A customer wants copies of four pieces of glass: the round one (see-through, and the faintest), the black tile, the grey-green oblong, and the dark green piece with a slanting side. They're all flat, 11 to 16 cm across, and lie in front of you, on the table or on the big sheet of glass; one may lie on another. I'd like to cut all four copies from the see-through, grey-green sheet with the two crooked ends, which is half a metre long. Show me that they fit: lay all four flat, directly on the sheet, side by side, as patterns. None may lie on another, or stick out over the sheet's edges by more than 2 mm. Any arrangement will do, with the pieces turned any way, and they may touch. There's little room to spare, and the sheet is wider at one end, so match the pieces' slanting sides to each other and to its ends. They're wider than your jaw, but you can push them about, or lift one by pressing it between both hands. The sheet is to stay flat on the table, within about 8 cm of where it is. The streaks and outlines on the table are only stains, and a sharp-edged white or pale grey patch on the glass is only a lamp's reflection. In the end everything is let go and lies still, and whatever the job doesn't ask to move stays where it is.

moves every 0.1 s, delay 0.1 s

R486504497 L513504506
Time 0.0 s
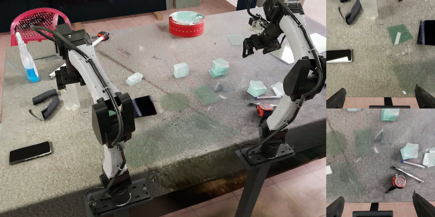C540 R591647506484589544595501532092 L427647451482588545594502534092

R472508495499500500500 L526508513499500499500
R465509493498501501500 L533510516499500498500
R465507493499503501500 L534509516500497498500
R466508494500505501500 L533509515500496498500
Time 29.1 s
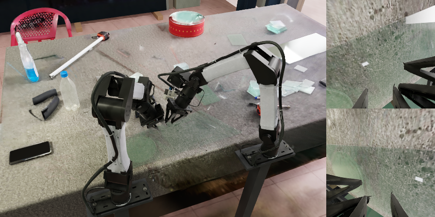C540 R506708470453587485578549539030 L499710464547586519586450514031

R517494467500496503500 L511492476502494500500
R513507478500498500500 L505503485500495501500
R510520487499499497500 L499513493497495502500
R508523493499499497500 L495516498497496502500
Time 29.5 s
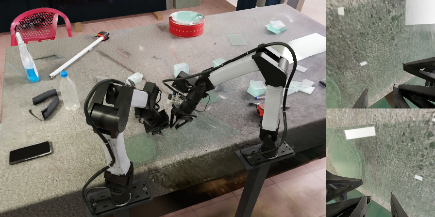C540 R509708462452586483576550540030 L503710457546586520585450518031

R508524494500499497500 L495517499498497502500
R509523494500499497500 L496514499
R508520494 L496511500500499502500
R508518494 L496509499
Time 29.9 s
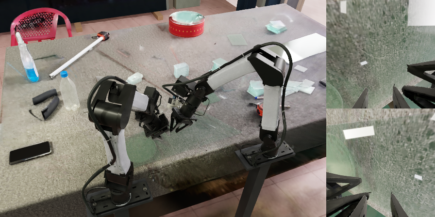C540 R510713462454587483577549540030 L503716456545587519585452521031

R508516494 L496507500
R508512494 L497504500
R507509495 L497502500
R512512499501501496500 L492504499500498503500
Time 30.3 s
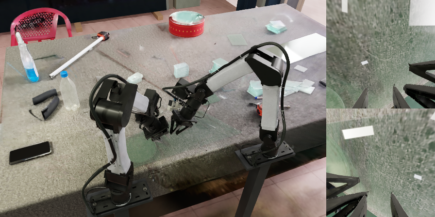C540 R510716462454587483578549540030 L502718456544588519586453521031

R517516502502502494500 L486507498499496505500
R521518506502504492500 L481508498498495507500
R523518508502505491500 L479508499498494507500
R520514507501504493500 L479507499497494506500
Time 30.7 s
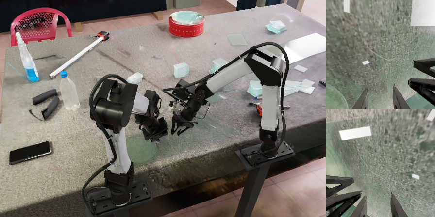C540 R512718463457589485580545539030 L501719455542589519586454522031

R517512505500503495500 L479507499497494506500
R509497503501502499500 L482495505501495505500
R503483503502501502500 L485482511505495505500
R502474503502501503500 L486475510505495504500
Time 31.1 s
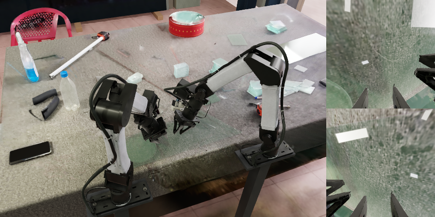C540 R515719465460591487583542537030 L499719455541589518586456525031

R498464506503501505500 L489468512506496503500
R497466506503500506500 L492467513506498500500
R498474504502499505500 L492472512505499499500
R503483501501499503500 L492477508504499499500
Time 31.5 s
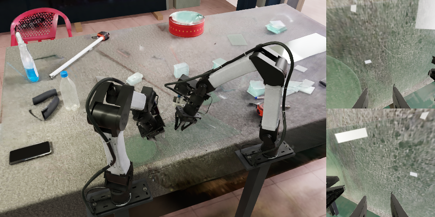C540 R516714466460591487584542536030 L496715455537591518587460528031

R503485499500498502500 L494479506504501498500
R503484499500497503500 L495477505504502497500
R501483500501497504500 L496477507504502497500
R498483500501497505500 L499479508505502497500
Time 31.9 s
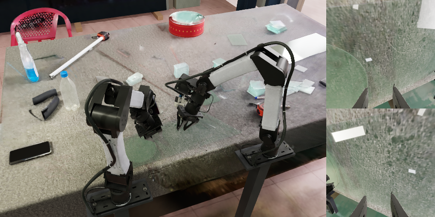C540 R518714466464592486585539535030 L494714453536592515587461530031

R496484499501497506500 L501481510506502497500
R496484499501497506500 L501482509506502497500
R497485499501497506500 L501482509506501497500
R496485499501497506500 L500482509506501497500
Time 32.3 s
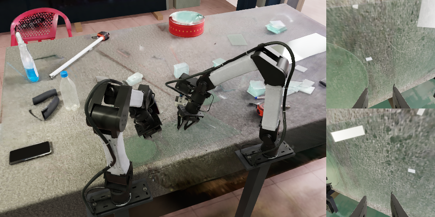C540 R518713466464592486585539535030 L493713453536592515587461529031

R497488499501497504500 L501485508505501498500
R498494498501498502500 L500492504503501499500
R499498499 L500498501
hold
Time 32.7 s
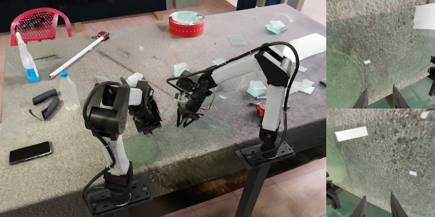C540 R517710466460591486583542537030 L494709455538590519587458527031

hold
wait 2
R500486513503501500500 L488486509502499502500
R499471526506503499500 L476472518504499505500
R496459539510504500500 L468459529508499507500
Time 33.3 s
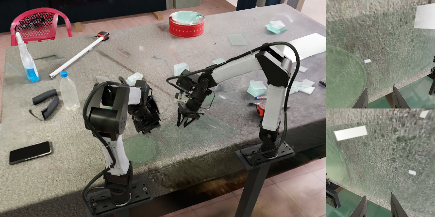C540 R518707466462591485583541537030 L491707456537591518587459528031

R495456545513504501500 L466456533511501509500
R498459545514504499500 L464458532510501510500
R500461545514505498500 L463461531509501511500
R500463546514505497500 L462463532509501512500
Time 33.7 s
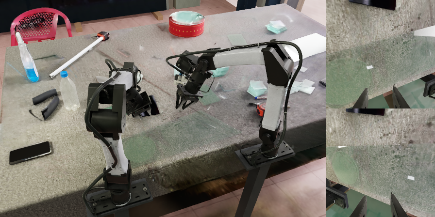C540 R516691478459591495584539538030 L481691465532591527588461526031

R500466546514505496500 L461468531507501512500
R500471546513505495500 L461469531505500512500
R501475546512506493500 L461469531505500512500
R502490534508505493500 L473483522503501509500
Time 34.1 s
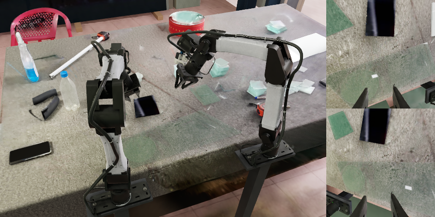C540 R515675491458590509585535539030 L469676475524590536591466524031

R501503522505503494500 L484497512501501507500
R502514512502502494500 L493508504497501504500
R502516509501502494500 L495510503497500503500
R502516509500502495500 L496509504497500503500
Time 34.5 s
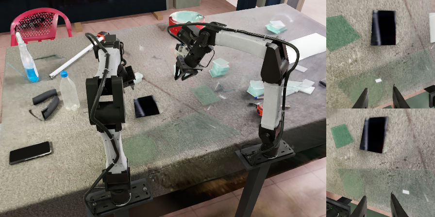C540 R515670496459590515586532539030 L465671479520590539593469521031

R502515508500502495500 L496508504498499503500
R502513507500502496500 L497507503498499502500
R501508505 L498504502
R501503502 L499502501
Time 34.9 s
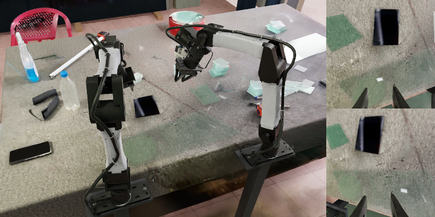C540 R516673497463592516588529538030 L464673479519591538593471522031

R500502501
hold
hold
R490510505496501501500 L501508513498503497500
R481519511492502502500 L501517525495506495500
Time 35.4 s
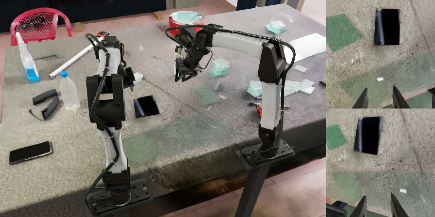C540 R516674498464592516588528538030 L464674480518591537593472523031

R473523515490502503500 L501525531493508493500
R471525512489502504500 L504530527492508492500
R470523510490502507500 L506529525494509491500
R471523508490502507500 L507528524495509491500
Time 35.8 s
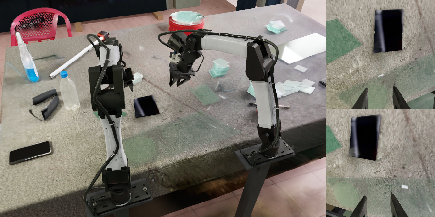C540 R510685504466594510590529534030 L463683490523593529593470520031

R474526507489503506500 L506531522495508491500
R474528508489503506500 L506533520495508491500
R475526507490503506500 L506531517496507491500
R481516503492502506500 L505521512497505492500
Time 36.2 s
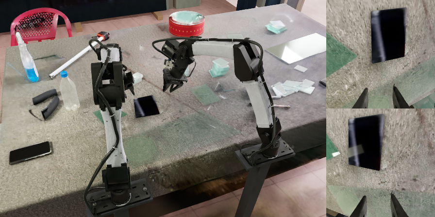C540 R503696508464593503590534529030 L464694498531593520593466515031

R483511501493501506500 L505516509498505493500
R484507502494501506500 L505513509499504494500
R484509503494501505500 L505514508499504494500
R486510502494501504500 L505515505498503494500
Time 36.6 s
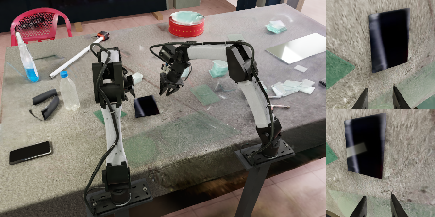C540 R499703510462592499589537526030 L464701503535592517592463512031

R487507501495501504500 L504512504498502494500
R488503500496501504500 L504508503498502495500
R488501500496501505500 L504507503499502495500
R489501501497501505500 L504507503499502495500
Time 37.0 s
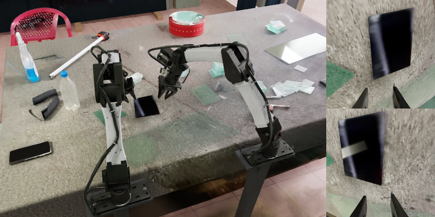C540 R498707511462592496589538525030 L464705505537592515592462511031

R489502501496501504500 L504508502498502495500
R490503500496501503500 L503508502498502495500
R491500499496501503500 L503506500498501496500
R493498497497501503500 L503503499499501496500
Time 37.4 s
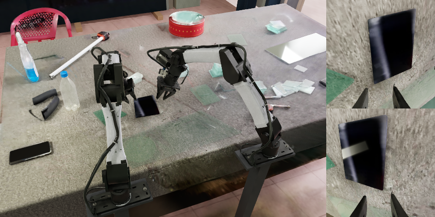C540 R496709512461592496589539524030 L464707506538591514591461510031

R494495497497501504500 L504501498499500496500
R494495497497501503500 L504500499499500496500
R494495497497501503500 L504500498499500496500
R495495497497501503500 L504500498499500496500
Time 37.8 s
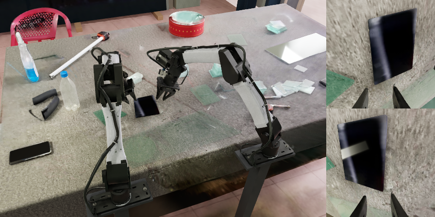C540 R496710512460592495589539523030 L464707506538591513591460510031

R495496497498501503500 L503501498499500497500
R496497498 L502502498
R498498499 L501502499
R499498499 L500502499
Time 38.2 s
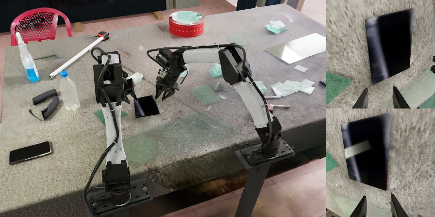C540 R494709512458591494588542522030 L465707506541590513590458510031

hold
hold
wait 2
R498507503 L501507504
R495514506 L502515508
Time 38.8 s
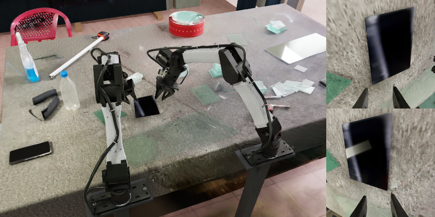C540 R494709512458590494588543521030 L465708506541590513590457510031

R494522508499500498500 L503521510
R494527508498500497500 L504521513
R496522506 L504513511
R497517506 L504508511
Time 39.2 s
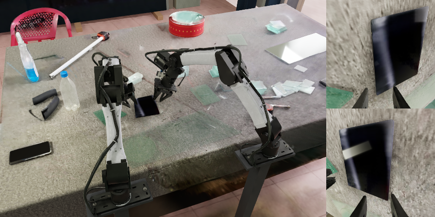C540 R492714514458591494588542521030 L465715507542590511590457511031

R496512507 L504506510
R496512507 L504507510501499500500
R498512505 L505506508
R499512505 L505506508
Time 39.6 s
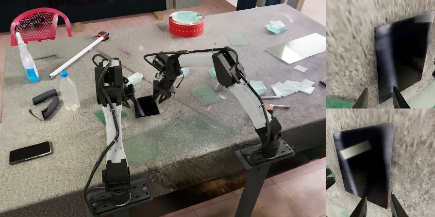C540 R491717515458591493588542521030 L465718509541590511590457511031

R498512506 L506505507
R498512507 L506505507
R498512506 L507505507
R499511505 L507504508
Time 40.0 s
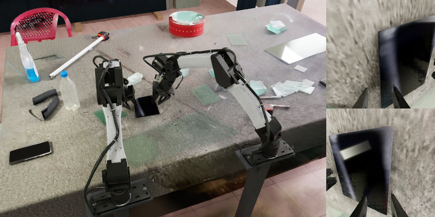C540 R490719515459591493588542521030 L465720510542590511590457512031

R499509505 L507502507
R500507504 L507500506
R500506504 L507500504
R500506503 L507500504
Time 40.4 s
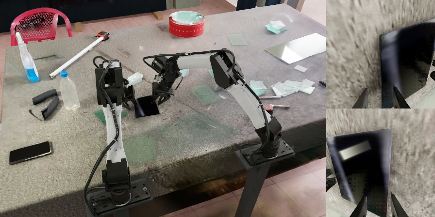C540 R490720516459591493588542521030 L465720511542590511590457512031

R501506503 L507500504
R501506503 L507500504
R501505503 L507500503
R500504502 L504500502
L502501501
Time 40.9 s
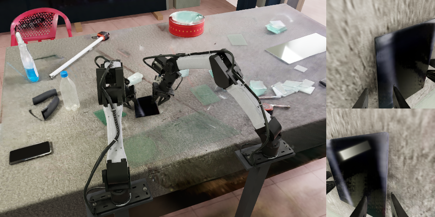C540 R490721517459591493589542520030 L466720512542590512590457511031

hold
hold
hold
hold
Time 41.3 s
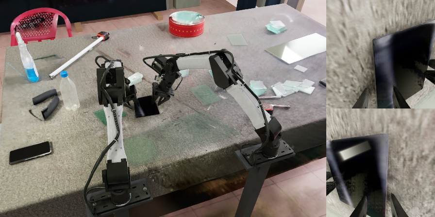C540 R490721517459591493589542520030 L466720512542590512590457512031

R497500498 L503501500
R494501497501499500500 L506501500500502500500
R493501493501498500500 L510501500
R493501490 L513501500500504500500
R492501489501497500500 L513500500500503500500
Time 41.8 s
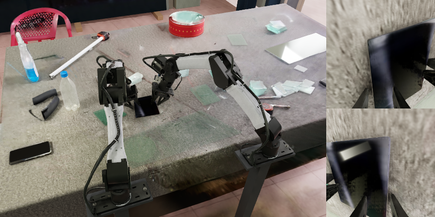C540 R489721517458591494588542521030 L468720512542590512590457510031

R490501487500497501500 L512500500500503499500
R490500486499497502500 L511499499500502497500
R489499486499497502500 L511498499500502496500
R482475488501496507500 L516479504504503494500
R474451489503495512500 L520460510508504492500
R473439487503494514500 L523448509509504491500
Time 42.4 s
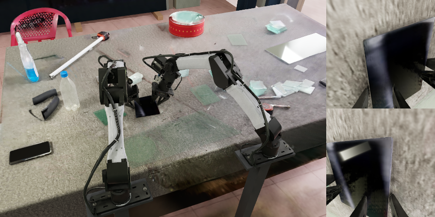C540 R489721518458591494588542521030 L469720513541590512590458510031

R472429484503494515500 L527442507510505490500
R474436481502493514500 L528449504509505490500
R477441474501493513500 L532453497507505489500
R480445468500492512500 L536455490505505489500
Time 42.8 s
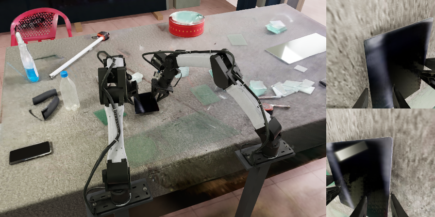C540 R488716519458591495588542521030 L468715514541590513590458509031

R485447459500491513500 L540457481505504489500
R489451450500490512500 L544461473505504489500
R493458444499489512500 L547468467505503489500
R494462442499489512500 L547472464504502489500
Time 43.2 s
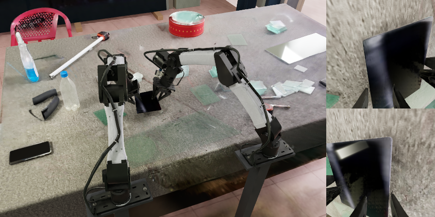C540 R491712514457590495587543523030 L471711508541590515590457510031

R496465439499488511500 L548474459503501489500
R498467437498488511500 L548475457503501489500
R499467437498488511500 L548475457503501490500
R500468437498488512500 L548476457503501490500
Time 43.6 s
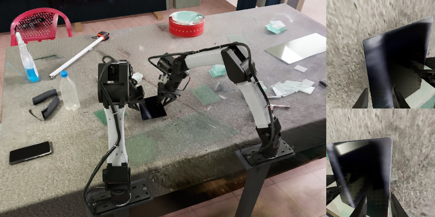C540 R497712503458590493587543526030 L477711496541590517589457513031

R493468449499490512500 L541476469504502490500
R494470448498490512500 L540477468503502489500
R496471446498490512500 L541479466504501489500
R494471450498490511500 L540478470503503489500
